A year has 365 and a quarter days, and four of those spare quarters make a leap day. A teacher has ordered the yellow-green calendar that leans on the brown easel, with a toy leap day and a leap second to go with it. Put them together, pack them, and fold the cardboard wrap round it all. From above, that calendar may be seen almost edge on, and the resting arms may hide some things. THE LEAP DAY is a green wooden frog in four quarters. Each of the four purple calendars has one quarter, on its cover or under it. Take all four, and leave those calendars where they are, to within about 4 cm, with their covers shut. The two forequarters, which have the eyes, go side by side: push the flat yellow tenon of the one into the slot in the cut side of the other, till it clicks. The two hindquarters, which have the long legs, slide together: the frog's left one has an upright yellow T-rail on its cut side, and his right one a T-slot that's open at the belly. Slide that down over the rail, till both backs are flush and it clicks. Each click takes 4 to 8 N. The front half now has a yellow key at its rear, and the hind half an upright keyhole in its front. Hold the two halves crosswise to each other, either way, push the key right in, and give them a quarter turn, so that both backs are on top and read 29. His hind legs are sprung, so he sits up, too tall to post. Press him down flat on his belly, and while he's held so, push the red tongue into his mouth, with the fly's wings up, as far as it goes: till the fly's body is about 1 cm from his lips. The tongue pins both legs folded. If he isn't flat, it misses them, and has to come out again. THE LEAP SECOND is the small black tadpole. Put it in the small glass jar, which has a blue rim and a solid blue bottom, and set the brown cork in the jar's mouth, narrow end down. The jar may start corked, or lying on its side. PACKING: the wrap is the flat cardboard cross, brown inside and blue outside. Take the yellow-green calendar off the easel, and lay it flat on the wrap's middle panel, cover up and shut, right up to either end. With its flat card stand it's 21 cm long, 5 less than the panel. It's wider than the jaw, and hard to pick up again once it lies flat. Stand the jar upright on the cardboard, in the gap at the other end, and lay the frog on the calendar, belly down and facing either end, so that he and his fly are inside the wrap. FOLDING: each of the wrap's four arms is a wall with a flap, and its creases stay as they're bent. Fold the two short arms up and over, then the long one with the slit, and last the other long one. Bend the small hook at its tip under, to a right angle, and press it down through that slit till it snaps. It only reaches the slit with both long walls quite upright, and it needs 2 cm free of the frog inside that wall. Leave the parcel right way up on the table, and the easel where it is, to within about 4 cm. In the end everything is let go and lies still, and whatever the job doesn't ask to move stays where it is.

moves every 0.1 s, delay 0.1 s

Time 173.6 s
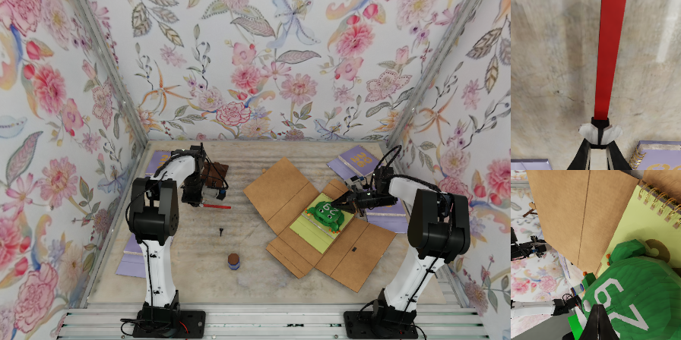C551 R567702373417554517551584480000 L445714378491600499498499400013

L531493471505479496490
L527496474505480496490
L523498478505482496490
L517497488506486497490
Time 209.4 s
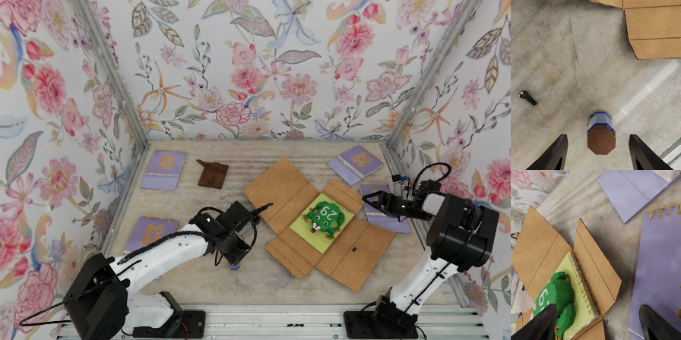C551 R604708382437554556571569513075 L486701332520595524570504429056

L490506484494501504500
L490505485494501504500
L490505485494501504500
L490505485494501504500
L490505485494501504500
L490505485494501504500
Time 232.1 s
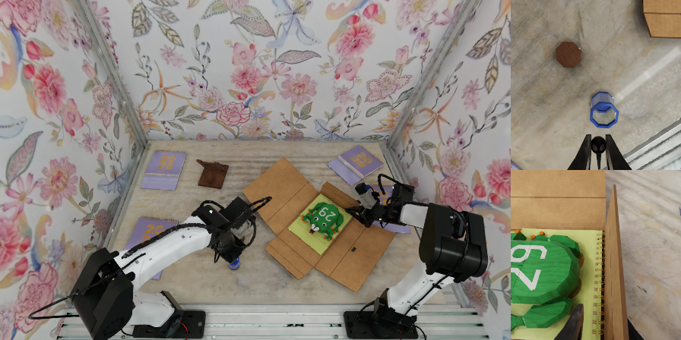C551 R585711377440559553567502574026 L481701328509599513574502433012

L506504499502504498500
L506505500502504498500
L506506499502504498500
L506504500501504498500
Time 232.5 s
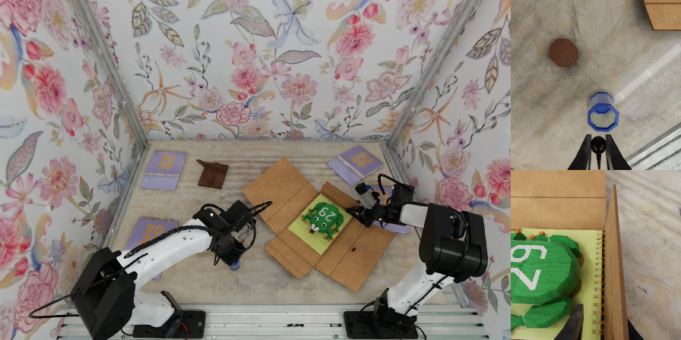C551 R585711377440559553567502574026 L481703328509599513573502432012

L506501500501503498500
L505499500501503499500
L504499499
L504499499
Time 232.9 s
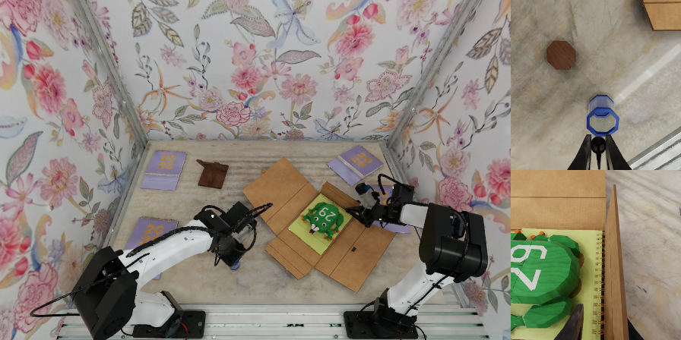C551 R585711377440559553567502574026 L482704328510599514572502430012

L504499499
L503498499
L503498499
L503498499
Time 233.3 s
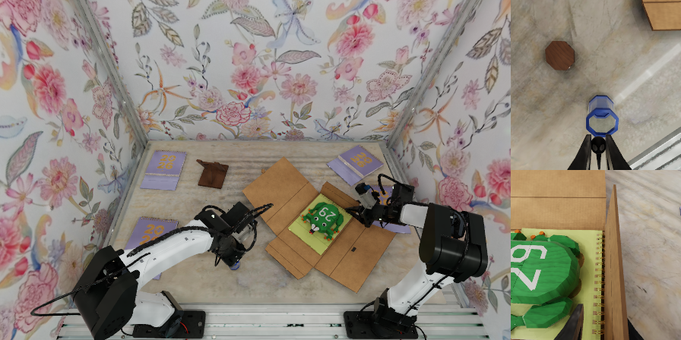C551 R585711377440559553567502574026 L482705328510599514571503430012

L503498499
L503498499
L503498499
L503498499
L502498500
L502498500
L502498500
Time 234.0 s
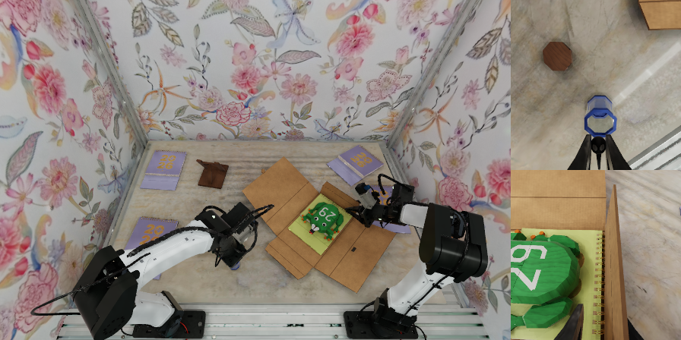C551 R585711377440559553567502574026 L482705328510599514570503429012

L501498500
L501498501
L501498501
L501498501
L501498501
L501498501
L501498500
L501498500
L501498500
L501498501
L501502500
L501506500
L500509499500499500500
L500510498
L501510498
L501511498
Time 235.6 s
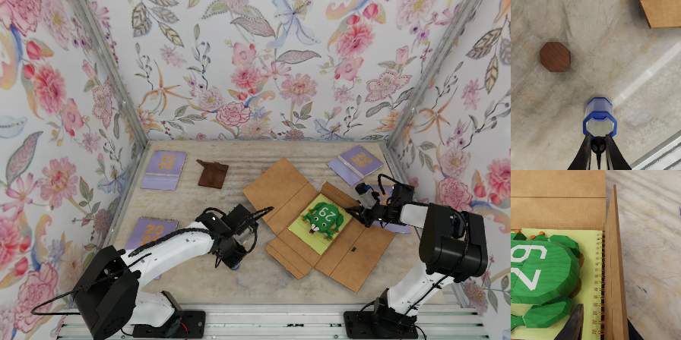C551 R585711377440559553567502574026 L482706328511598514570503429012

L500512498500499499500
L500509499
L500506500
L501502501
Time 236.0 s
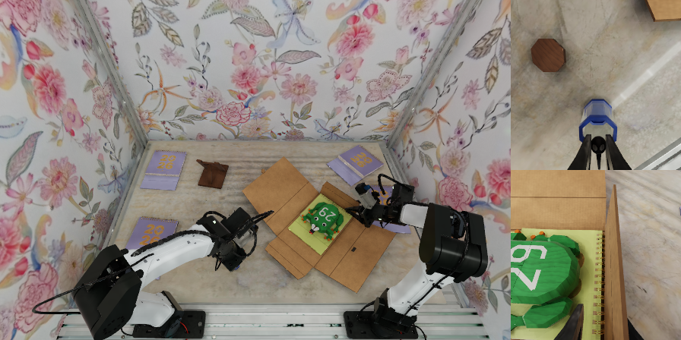C551 R585711377440559553567502574026 L482709327511598514570503428012

hold
L500502499
L499502499
L499502499
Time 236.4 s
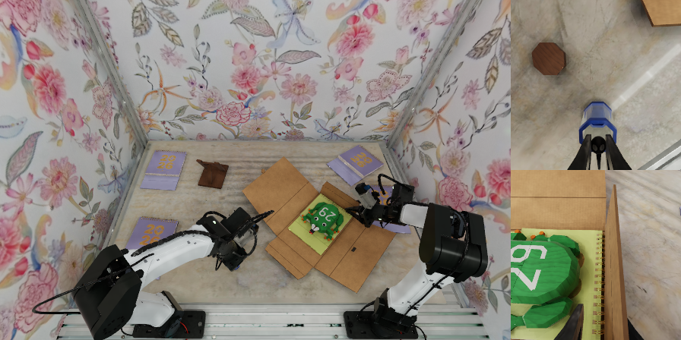C551 R585711377440559553567502574026 L483709327512598515570502428012

L499502499
L499502498
L499502498
L499502499
hold
hold
L499501499
L499501499
L499501499
L499501499
L499501499
hold
L499501499
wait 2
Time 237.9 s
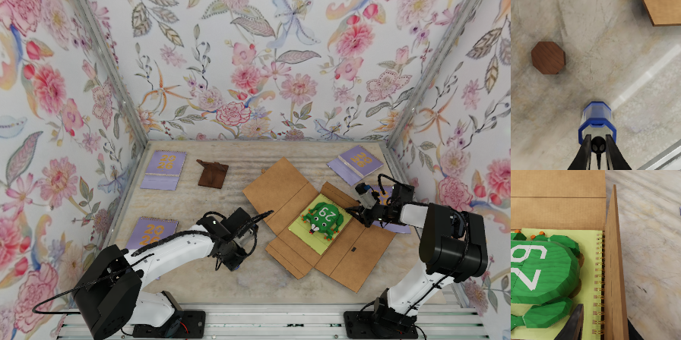C551 R585711377440559553567502574026 L483709327512598515570502429012

L500501499500500501518
L500501499500500501518
L500501500500500501511
hold
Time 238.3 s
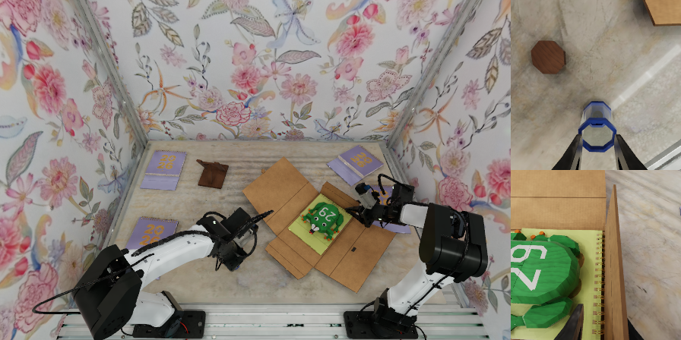C551 R585711377440559553567502574026 L483709327512598515571502429029

hold
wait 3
L499480505501500499500
L498460509502500498500
L502459524504500497520
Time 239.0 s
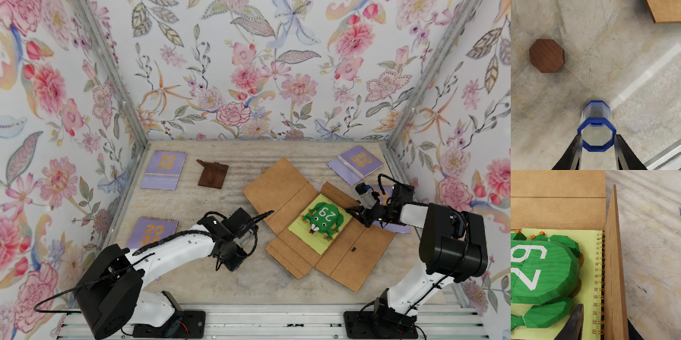C551 R585711377440559553567502574026 L483708327511598514571502429029

L504468536505501496520
L503485540503502498510
L502495529500503499500
L505500530501504498509
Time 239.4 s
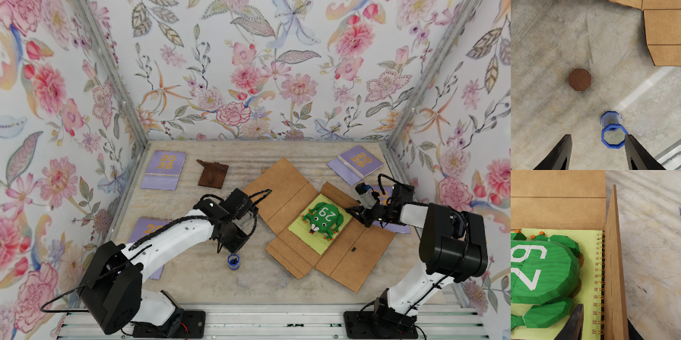C551 R585711377440559553567502574026 L484699337514597519573503431049

L508501535503504496509
L509503540505504496505
L510501535505504495500
L509504522505504496500
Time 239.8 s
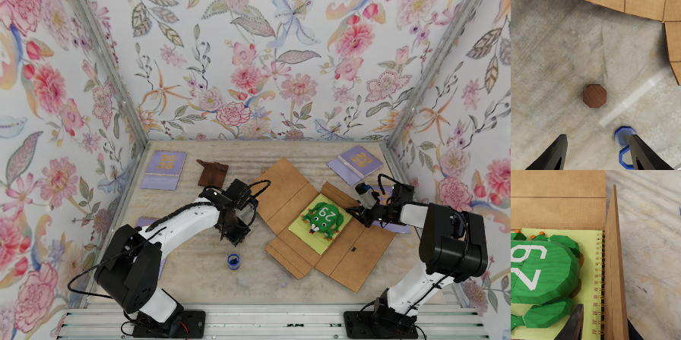C551 R585711377440559553567502574026 L484703346513598517572502431057

L509507513504503496500
L508510508503503497500
L505514504501502498500
L504514503
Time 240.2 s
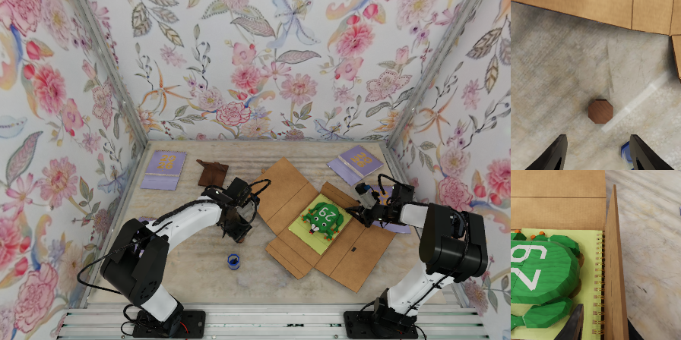C551 R585711377440559553567502574026 L485706350515597519571503430057

L504511503
L505509503501502498500
L505508503
L504508502
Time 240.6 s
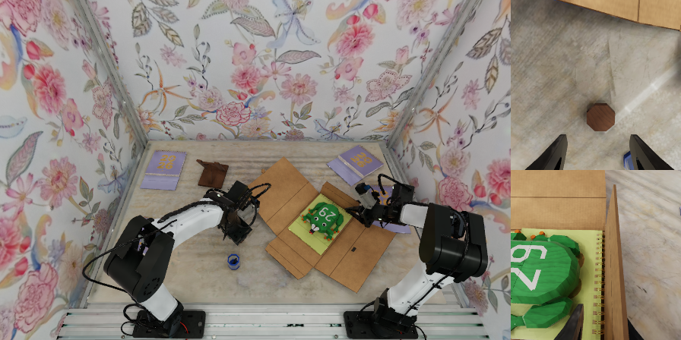C551 R585711377440559553567502574026 L485710350515597519571503430057

L504508501
L503505501
L504502502
L504501502
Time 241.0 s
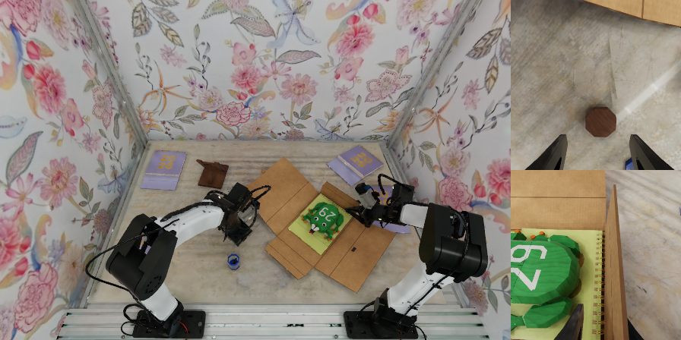C551 R585711377440559553567502574026 L485712350515597519571503430057

L503501501
L503501501
L503501500
L503501500
L503501500
L503501500
L502501500
L502501500
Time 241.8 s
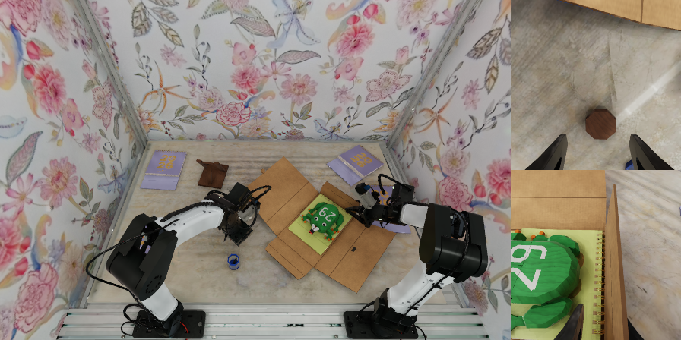C551 R585711377440559553567502574026 L486712350515597519571503430057

hold
hold
L501506499
L501511499
L501514498
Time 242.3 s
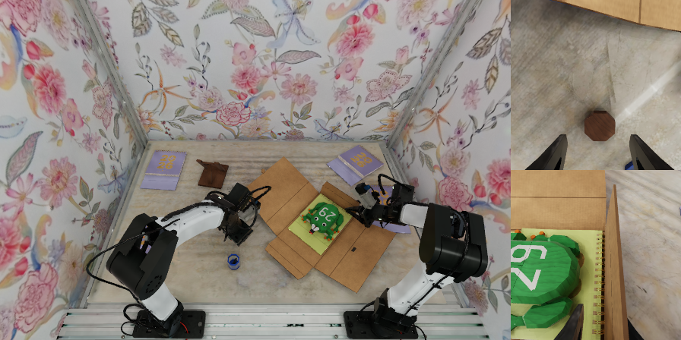C551 R585711377440559553567502574026 L486713350516597519571502429057

L501509500
L502506502
L502505503
L502507502
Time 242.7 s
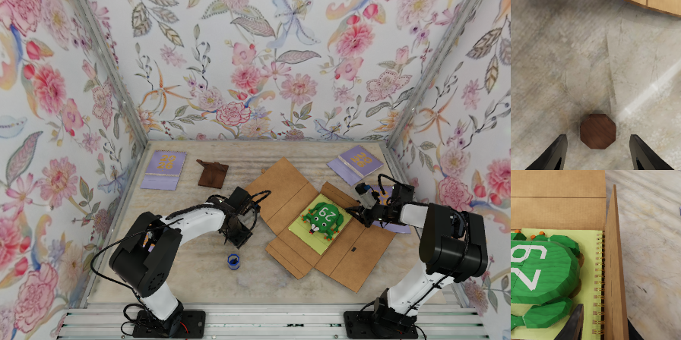C551 R585711377440559553567502574026 L486717350516597519571502429057

L501509501
L501509501
L501506501
L501502501
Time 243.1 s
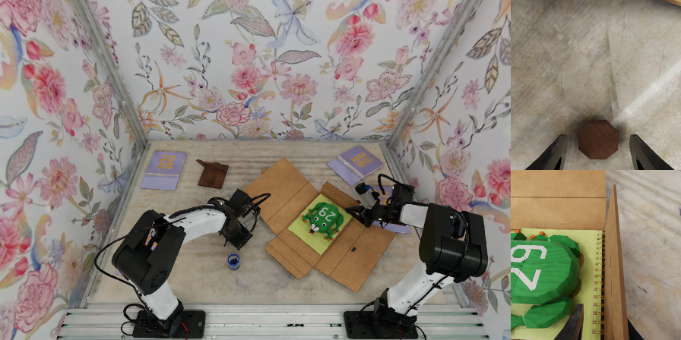C551 R585711377440559553567502574026 L486720349516597518571502429057

L502500502
L501499501
hold
hold
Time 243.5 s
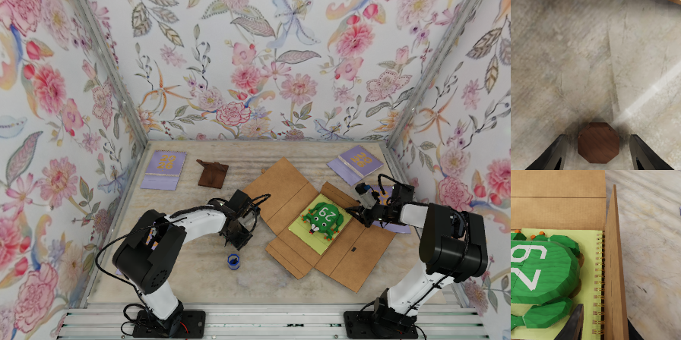C551 R585711377440559553567502574026 L486720350516597519571502429057

hold
L501499501500501500495
L501499501500501500495
L501499501500501500490
L501499501500501500490
L501499501500501500490
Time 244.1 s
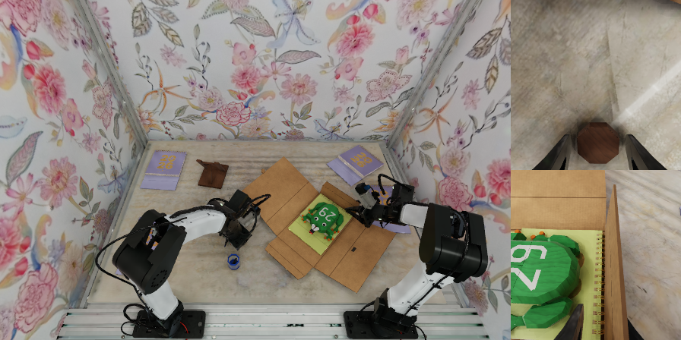C551 R585711377440559553567502574026 L486720350516597519570502429047

L501499501500500500490
L501499501500500500490
L501499501500500500490
L500499501500500500490
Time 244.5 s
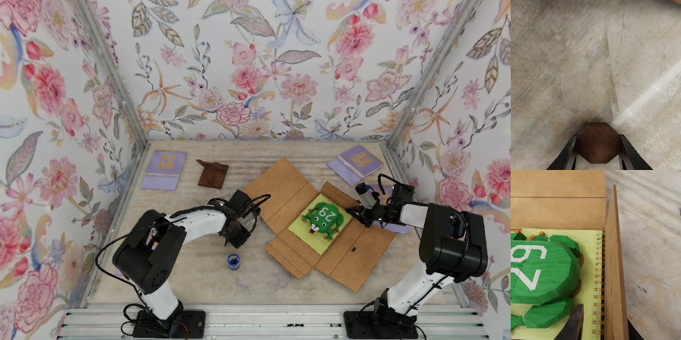C551 R585711377440559553567502574026 L486720350516597519570502428034

L501499501500500500490
L501499501500500500495
L500499501500500500495
L500499501500500500495
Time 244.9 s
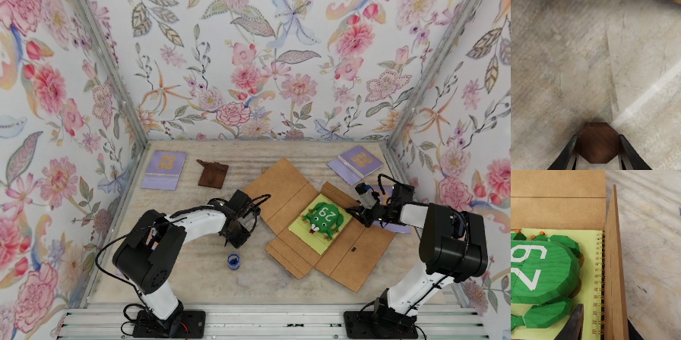C551 R585711377440559553567502574026 L486720350516597519570502428034

L501499501500500500505
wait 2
L502478502501500499500
L503458503502500498500
L503442495
L502434485502499498500
L495440469500498501500
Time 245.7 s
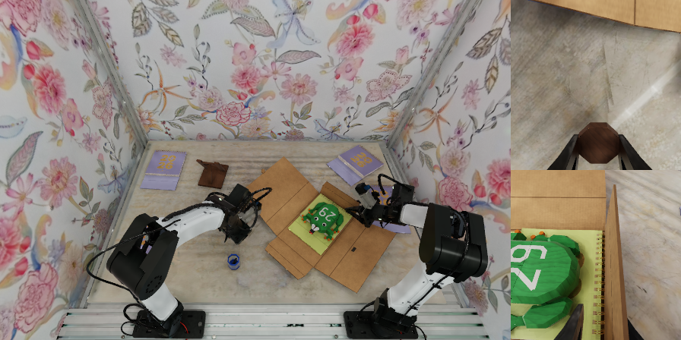C551 R585711377440559553567502574026 L487710350518596521569503428034

L487450458498497503500
L481470453496496505500
L479484455496496505500
L479496461496495506500
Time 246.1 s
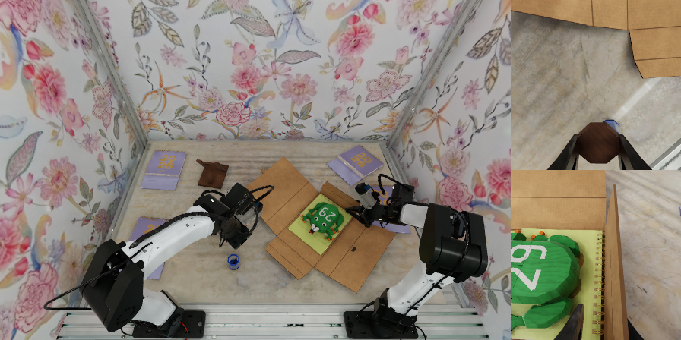C551 R585711377440559553567502574026 L487695338520596521568502427034

L481503469496495506500
L486508480497495504500
L490510490499496502500
L493511495500497501500
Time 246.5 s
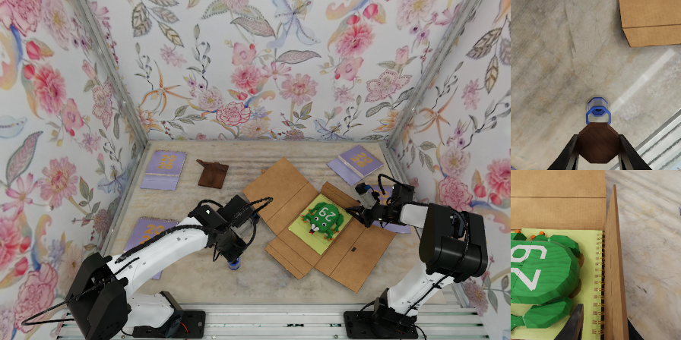C551 R585711377440559553567502574026 L484697329516598516569501427034

L497508499
L500505502502498499500
L501504502502498498500
L501504502502498498500
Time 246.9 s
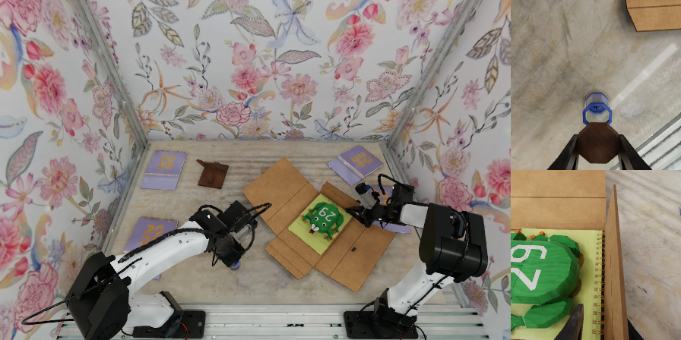C551 R585711377440559553567502574026 L482702327514598514569500427034

L500506501502498499500
L500505501
L501502502
L500499502502498499500
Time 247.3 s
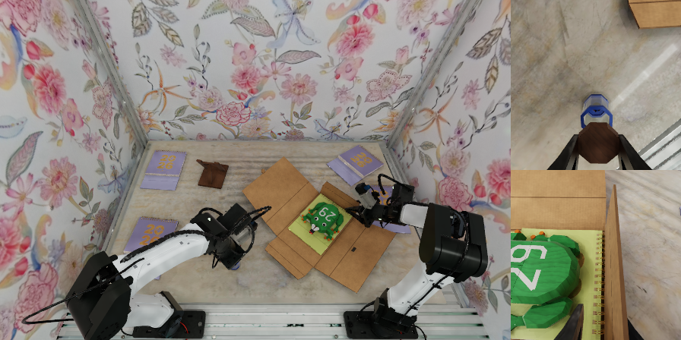C551 R585711377440559553567502574026 L482704326514598514569500427034

L500498503502498499500
L499498502
L499498502
L499498501
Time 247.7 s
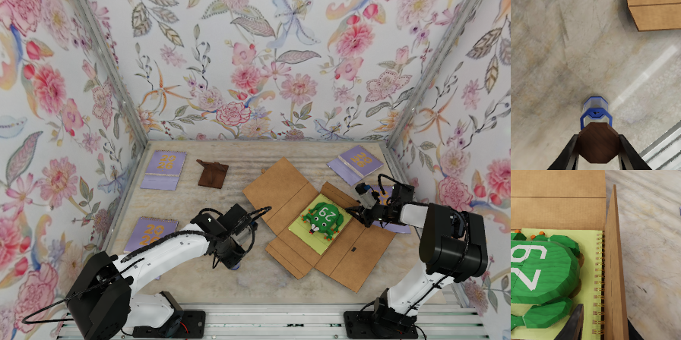C551 R585711377440559553567502574026 L483704327515598515569500428034

L498498501
L498498501
L498498501
L499498502
L499498502
L499498501
L499497501
L498497501
L498498501
L498497501
L498497501
L499497502
L499497502
L499497502
L499497502
L499497502
L499497501
L499497501
L499498501
hold
